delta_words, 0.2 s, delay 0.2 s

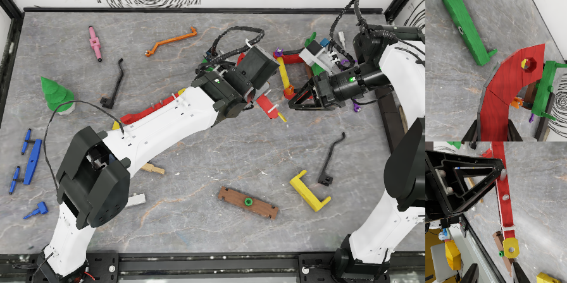R 194 673 347, -80 59 -10, 55 79 29, 33. L 99 713 413, 29 77 57, 67 -59 45, 26. Camera 853, 2 93 36, 100 -2 0

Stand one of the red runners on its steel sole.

R left 7 down 2 away 31 tipaway 10 tipleft 3 close 1 L right 4 up 21 away 5 tipaway 2 ccw 2 tipright 5 close 11
